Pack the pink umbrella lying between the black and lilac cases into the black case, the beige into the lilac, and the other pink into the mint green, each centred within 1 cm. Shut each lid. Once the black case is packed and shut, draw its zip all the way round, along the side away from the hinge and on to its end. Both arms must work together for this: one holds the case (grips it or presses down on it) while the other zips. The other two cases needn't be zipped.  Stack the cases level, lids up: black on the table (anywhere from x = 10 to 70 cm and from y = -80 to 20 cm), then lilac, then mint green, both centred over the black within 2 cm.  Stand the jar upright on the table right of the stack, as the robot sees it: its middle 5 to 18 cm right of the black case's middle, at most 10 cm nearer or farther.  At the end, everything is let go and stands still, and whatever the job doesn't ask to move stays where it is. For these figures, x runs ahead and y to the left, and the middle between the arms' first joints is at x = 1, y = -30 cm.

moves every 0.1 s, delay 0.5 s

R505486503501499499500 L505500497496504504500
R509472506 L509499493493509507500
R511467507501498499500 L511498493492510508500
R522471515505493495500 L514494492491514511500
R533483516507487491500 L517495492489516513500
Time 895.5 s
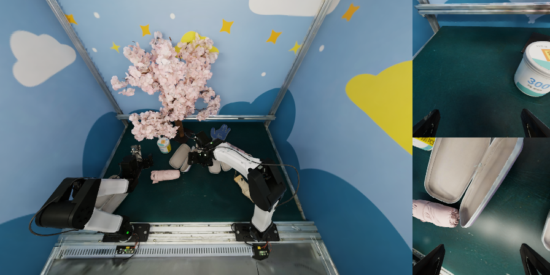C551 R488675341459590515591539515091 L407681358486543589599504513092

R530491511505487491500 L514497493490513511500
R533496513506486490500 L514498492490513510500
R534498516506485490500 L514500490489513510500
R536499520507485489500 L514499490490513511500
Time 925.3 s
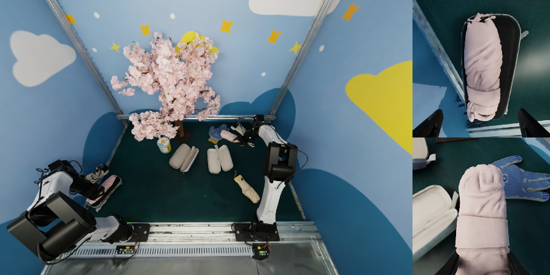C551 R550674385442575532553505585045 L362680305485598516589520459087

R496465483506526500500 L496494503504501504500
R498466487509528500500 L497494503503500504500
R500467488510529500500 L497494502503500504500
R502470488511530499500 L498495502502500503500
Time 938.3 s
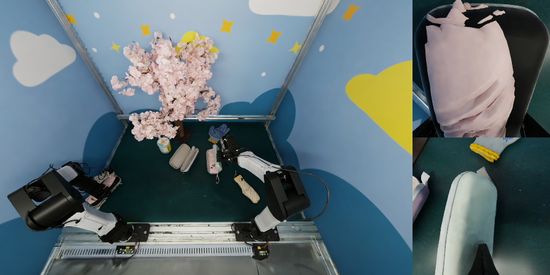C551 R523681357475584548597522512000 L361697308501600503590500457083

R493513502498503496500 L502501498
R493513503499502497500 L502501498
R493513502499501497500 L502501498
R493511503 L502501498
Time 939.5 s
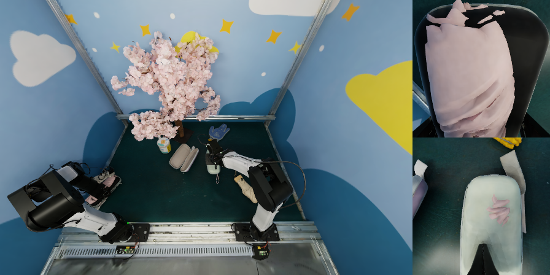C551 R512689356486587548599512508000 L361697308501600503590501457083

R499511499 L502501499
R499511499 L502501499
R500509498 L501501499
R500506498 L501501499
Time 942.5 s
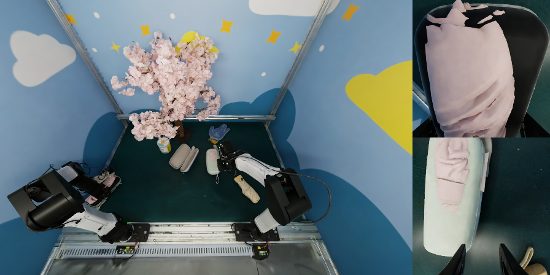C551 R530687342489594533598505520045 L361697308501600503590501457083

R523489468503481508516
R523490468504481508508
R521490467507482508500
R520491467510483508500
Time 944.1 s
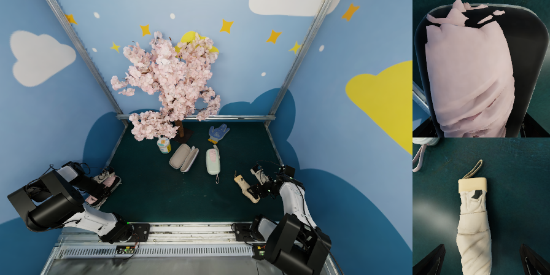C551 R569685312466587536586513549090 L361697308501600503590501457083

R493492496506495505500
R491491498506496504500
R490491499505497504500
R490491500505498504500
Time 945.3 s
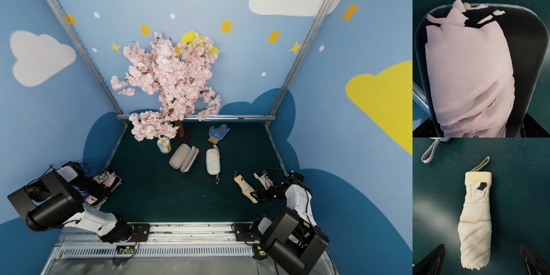C551 R571684308460583539581513557090 L361697308501600503590501457083

hold
R495508500500504499500
R490516500500507499500
R488522505501507498495
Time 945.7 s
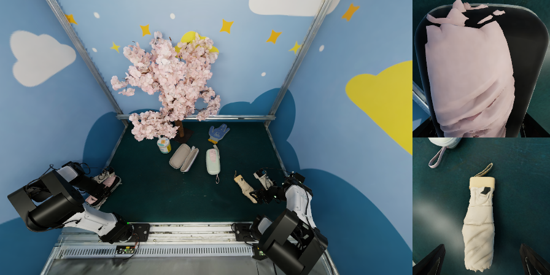C551 R569683308458581540580513558090 L361697308501600503590501457083

R492522513502505497495
R500516515502505497491
R504514517508505493491
R505513517511505491494
R504511514511504490500
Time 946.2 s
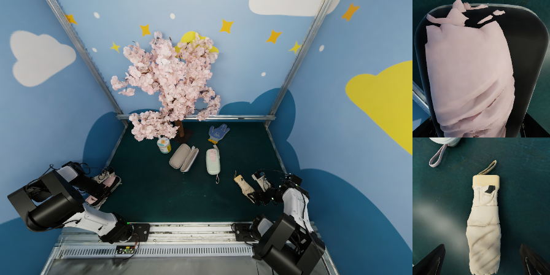C551 R566686306458581541582514556089 L361697308501600503590501457083

R507507516507503492500
R507507514503503495500
R506508513501503497500
R506507510500503497500
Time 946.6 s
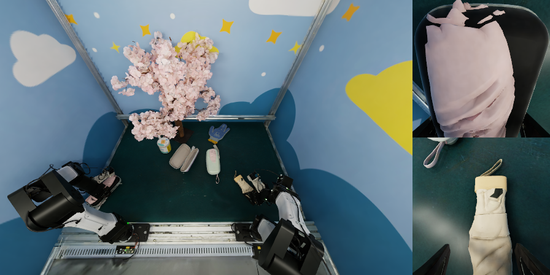C551 R562691308459580544583512555078 L361697308501600503590501457083

R505507509497503499500
R505507510494503500500
R504507510492502502500
R506503512495502500500
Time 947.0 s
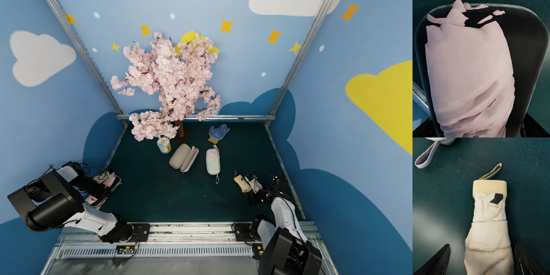C551 R561694310462578549583505555077 L361697308501600503590501457083

R507499511499502498500
R507498509501502496495
R507498508501502496495
R507498508502501496490
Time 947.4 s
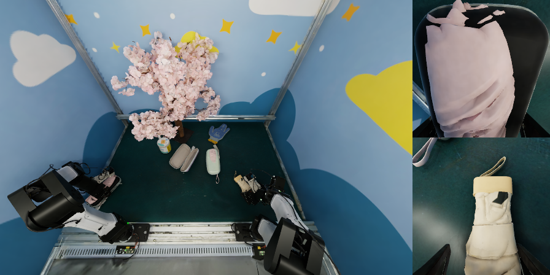C551 R560697311459580544583512554077 L361697308501600503590501457083

R507498508502501496490
R506498507502501496490
R504499506501501497490
R503499504501501498490
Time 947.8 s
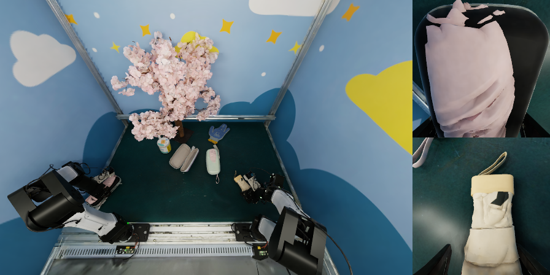C551 R560698311457581541583517553074 L361697308501600503590501457083

R502499502501500499490
R501499502501500500490
R501499502501500500490
R501499501501500500490
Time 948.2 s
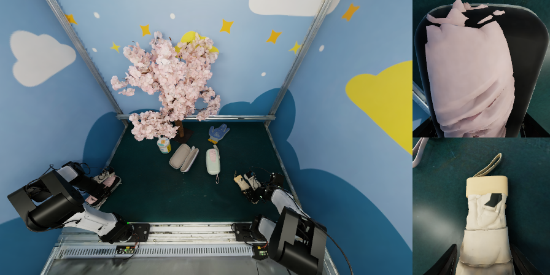C551 R561698312460581542584514553059 L361697308501600503590501457083

R501499501501500500495
R501499501501500500495
R500499501501500500495
R500499501501500500505
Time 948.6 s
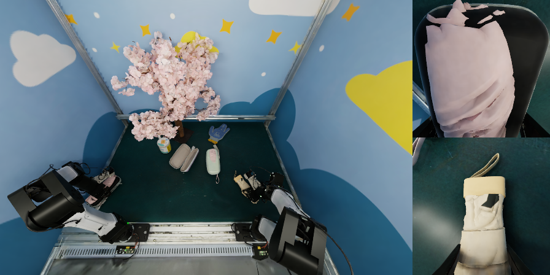C551 R561698313461582542584514552049 L361697308501600503590501457083

hold
hold
R500486501
R500473501
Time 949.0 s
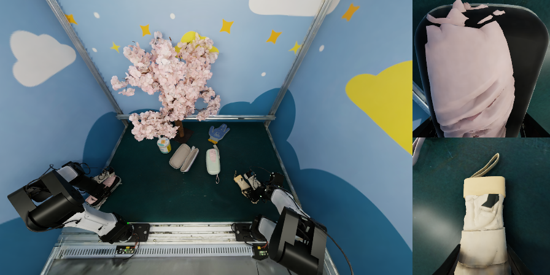C551 R561698313461582542584514552049 L361697308501600503590501457083

R493464501498502500500
R485465498494504500500
R470476493486510501500
R463486490480517501500
R462490493478523499500
R467491498478528497500
R483493502484527496500
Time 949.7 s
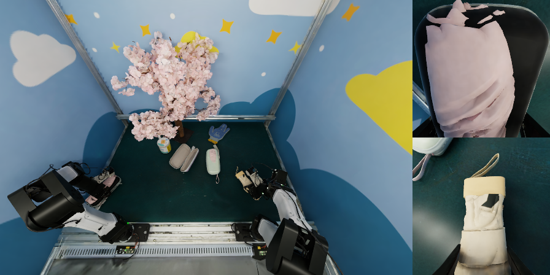C551 R562689316464581546585508553049 L361697308501600503590501457083

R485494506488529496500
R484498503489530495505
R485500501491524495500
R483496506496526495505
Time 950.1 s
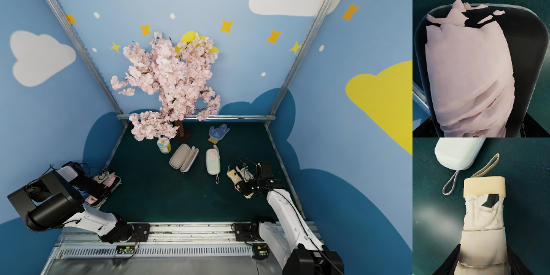C551 R547682315466587536586514549049 L361697308501600503590501457083

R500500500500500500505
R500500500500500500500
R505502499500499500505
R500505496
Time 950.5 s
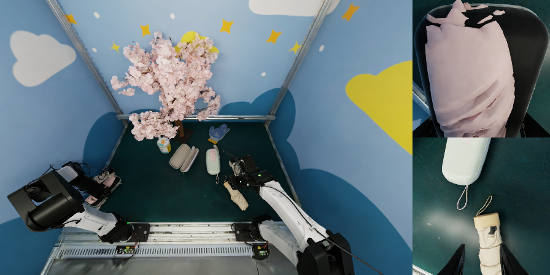C551 R536678317473591532594517531041 L361697308501600503590501457083

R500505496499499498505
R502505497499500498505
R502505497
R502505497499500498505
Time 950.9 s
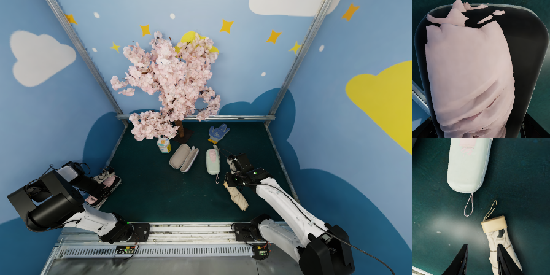C551 R534676319475591534596518523034 L361697308501600503590501457083

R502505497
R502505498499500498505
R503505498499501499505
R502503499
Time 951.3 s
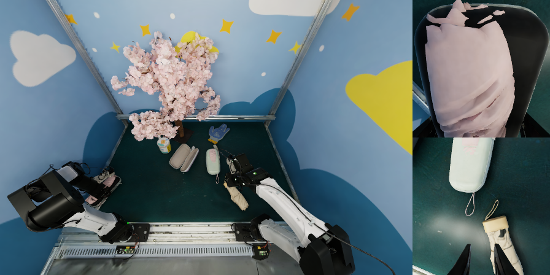C551 R533676318475591534596518524027 L361697308501600503590501457083

R502502500499501499505
hold
R501500501500500500505
R500500501500500500505
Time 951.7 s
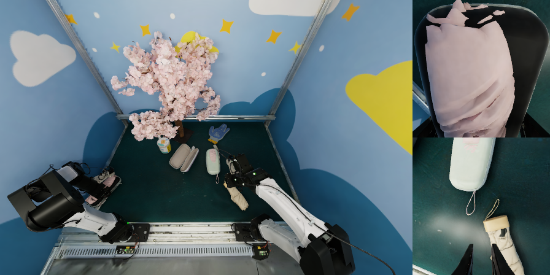C551 R533676318475591533595518524021 L361697308501600503590501457083

hold
R499500500500500500505
hold
R500499501500500500505
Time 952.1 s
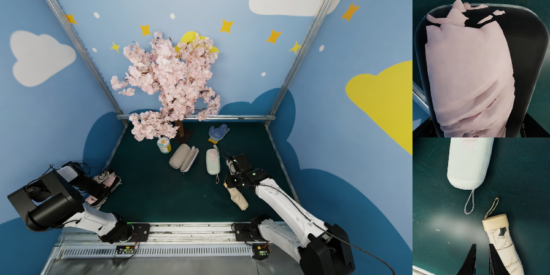C551 R533677317476591533596517524014 L361697308501600503590501457083

R500499501500500500505
hold
R499499500500500500505
R500498500
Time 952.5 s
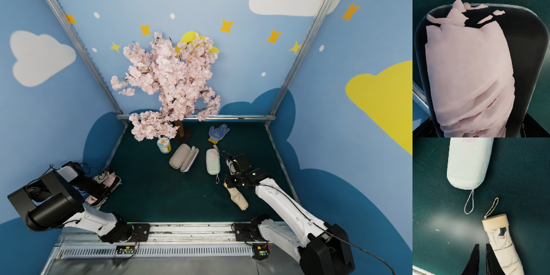C551 R533677317476591533596517524008 L361697308501600503590501457083

R500499501500500500505
hold
R510502490500495499540
R521505480500490498540
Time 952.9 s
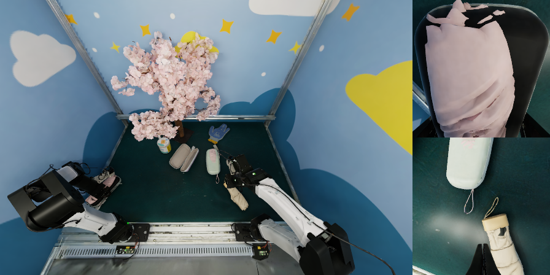C551 R533677317476591532596517524001 L361697308501600503590501457083

R523506477500489497540
R525511469499486497540
R521513467498483497535
R522515467497483498515
R512511474497485499500
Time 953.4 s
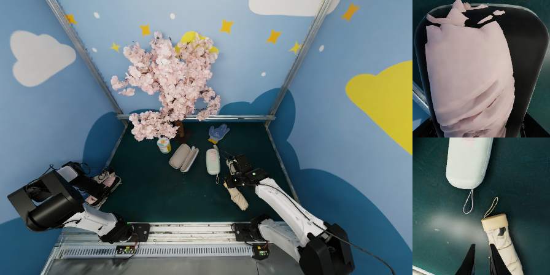C551 R535677317476591533596516525028 L361697308501600503590501457083

R507510476498486500508
R505510477498487501508
R506510478498489502500
R505509480498491502500
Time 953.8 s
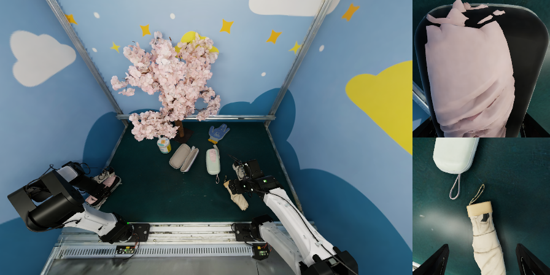C551 R544678311477591534594512532082 L361697308501600503590501457083

R502509482498491502500
R501508483498491502500
R501507483498492502500
R500507484498492502500
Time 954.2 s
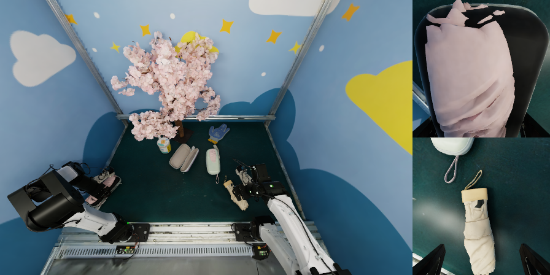C551 R549679307475591532591510541090 L361697308501600503590501457083

R499508484498492503500
R497507486498494503500
R495506488497495503500
R493505489497495503500
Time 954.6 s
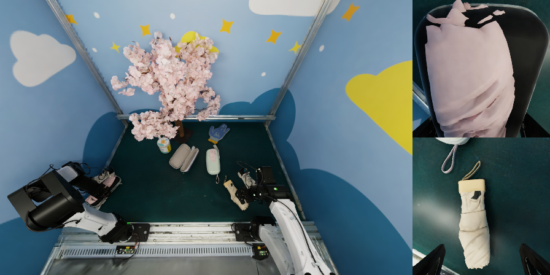C551 R552680304475591532589509545090 L361697308501600503590501457083

R494506490497496504500
R494505491497497504500
R494505492497498504500
R495505493498498503500
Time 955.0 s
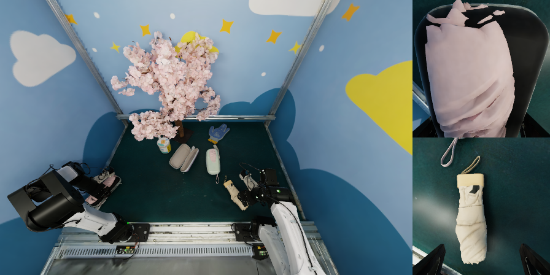C551 R554681302474591533587508548090 L361697308501600503590501457083

R496503495
R498501497
hold
hold
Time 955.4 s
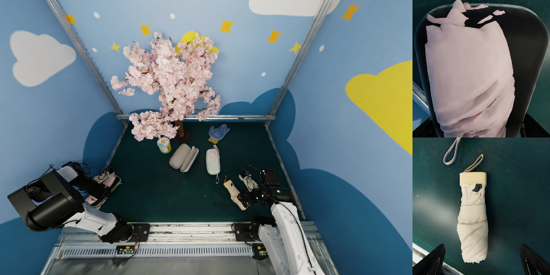C551 R553681302473591531586509550090 L361697308501600503590501457083

hold
hold
R496509504500501500494
R491517507500501500494
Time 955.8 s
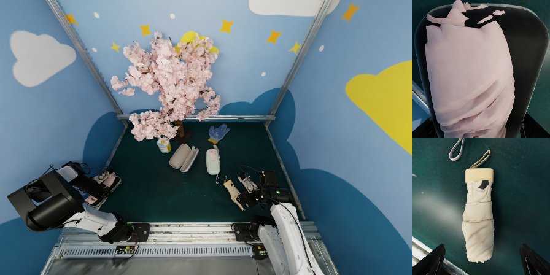C551 R552682300470591529585512551090 L361697308501600503590501457083

R488523510501502500491
R490522514502504500495
R496514516504505499500
R498511518505505499500
R499510518505504498500
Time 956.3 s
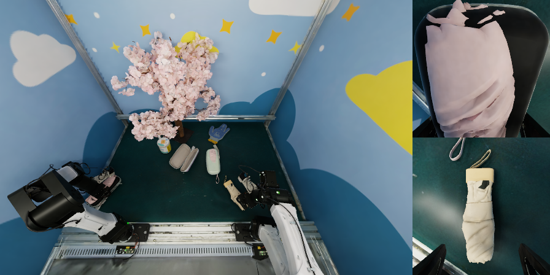C551 R551683300469591529585512551086 L361697308501600503590501457083

R499510515504504498500
R500509513503503498500
R500507513504503498500
R500507512503503498500
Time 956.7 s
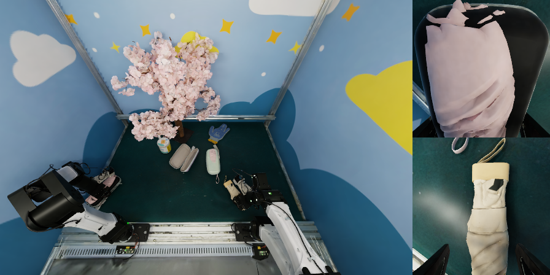C551 R547690300467591527584515552079 L361697307501600503590501457083

R501505511503502498500
R501505511503503498500
R501505510503502498500
R500506509503502498500
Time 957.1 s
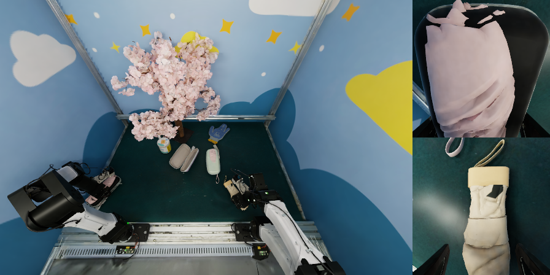C551 R546694302468590528585515551079 L361697307501600503590501457083

R501504509502502498500
R501502508503502498500
R502501508503502498492
R502500507502502498492
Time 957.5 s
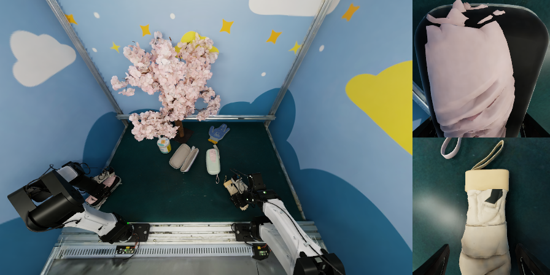C551 R545696303468590528585514551079 L361697307501600503590501457083

R502500506502502498484
R503500506502502498484
R502499505502502498484
R502500503501501499484
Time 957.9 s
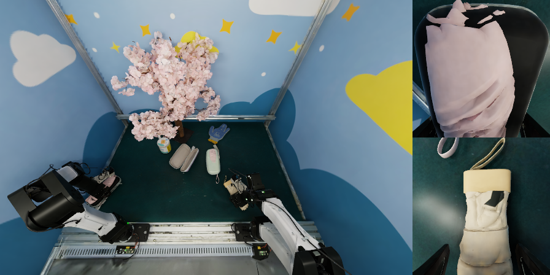C551 R545698304468590528585515551078 L361697307501600503590501457083

R501500502501501499484
R501500502501500499484
R501500502501500499484
R501500502501500499492
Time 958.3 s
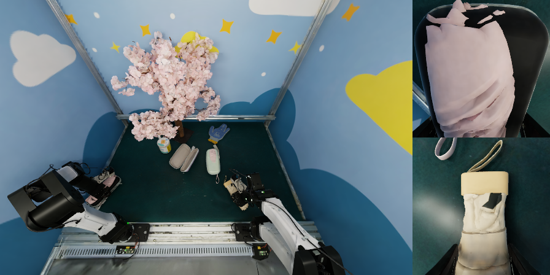C551 R545698304469590529586513550056 L361697307501600503590501457083

R501499502501500500492
R500499502501500500492
R500500501
hold
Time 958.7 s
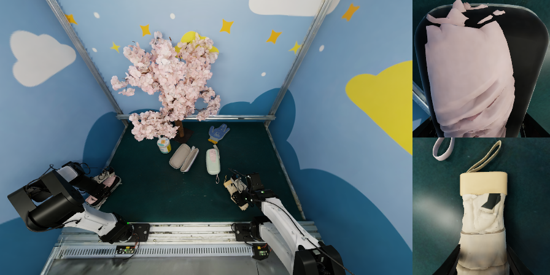C551 R545698305469591530586513550048 L361697307501600503590501457083

hold
hold
hold
hold
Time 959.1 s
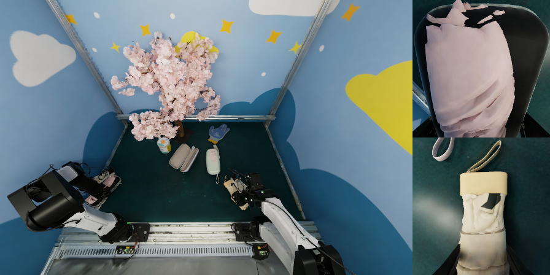C551 R545698305470590530586512549048 L361697307501600503590501457083

R500486499
R500472500
R492462504498503500490
R483456510498506501490
R472464514496512501490
R469474515494519502490
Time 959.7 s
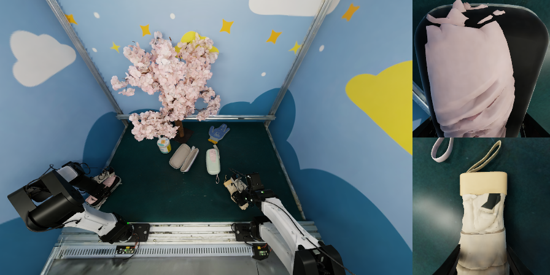C551 R545698305470590531586512549048 L361697307501600503590501457083

R473482516494521501490
R473482521496525502490
R470478526499526503490
R468475528501524503490
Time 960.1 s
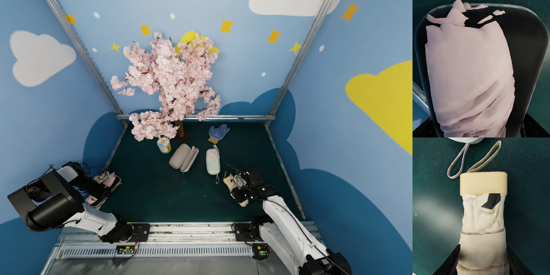C551 R542688308472590532587510549048 L361697307501600503590501457083

R466475530502525505490
R466475531504526505490
R471478527504523505490
R470478527504523506490
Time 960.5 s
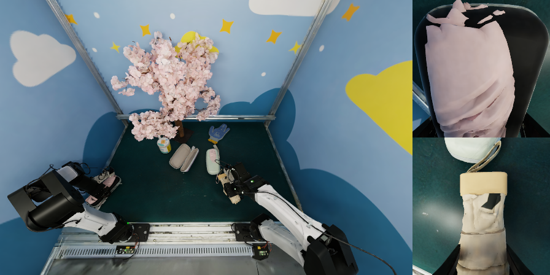C551 R533685311478594528593512535048 L361697307501600503590501457083

R468477528505524506490
R470478526504522505490
R469478525505522505490
R470478525504524505490
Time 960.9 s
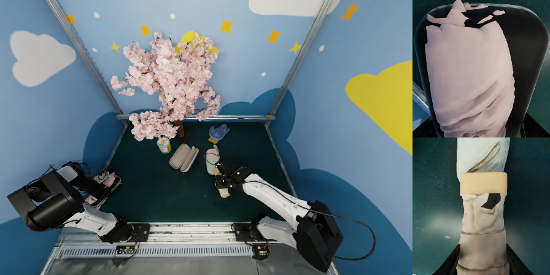C551 R522680317483594531598513516048 L361697307501600503590501457083

R474480522504521504490
R473479523505521506490
R476480521505520506490
R476481521505519506490
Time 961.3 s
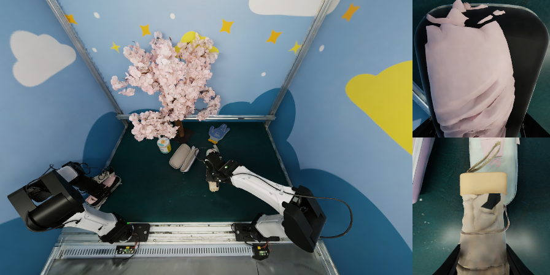C551 R511676324485592536598517497048 L361697307501600503590501457083

R483484516505514504490
R487485514505513503490
R490486512504511502490
R488485513504510503490
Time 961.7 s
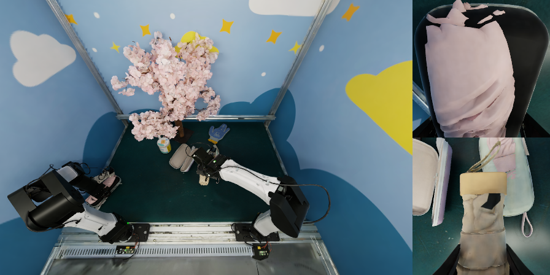C551 R501672331488590541595522479048 L361697307501600503590501457083

R489486512504509502490
R492487510504508502490
R493488510504507501490
R493488509504507501490
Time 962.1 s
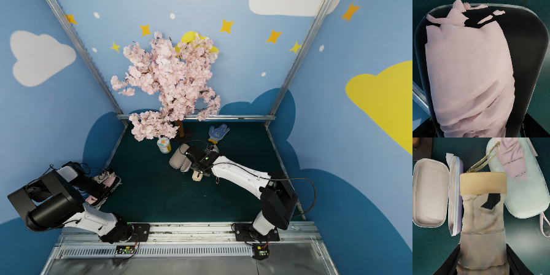C551 R495670335489589545591528468048 L361697307501600503590501457083

R493488510504506501490
R493488509504506501490
R496489507503505500490
R498490506503503499490
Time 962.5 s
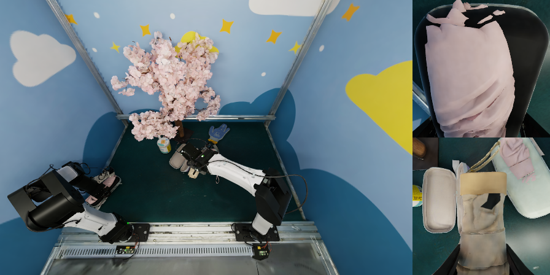C551 R491669337489588547587531462048 L361697307501600503590501457083

R499491505503502499490
R500491504503502499490
R500491504503502499490
R500491505503502499490
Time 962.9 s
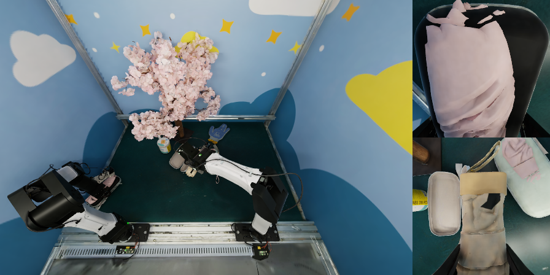C551 R489668339490587549585533458048 L361697307501600503590501457083

R500492504
R500495503
hold
hold
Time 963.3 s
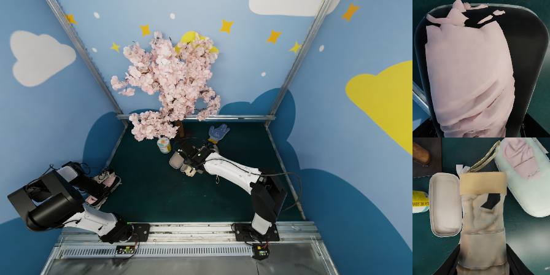C551 R489667339490587549584533457048 L361697307501600503590501457083

hold
hold
hold
hold
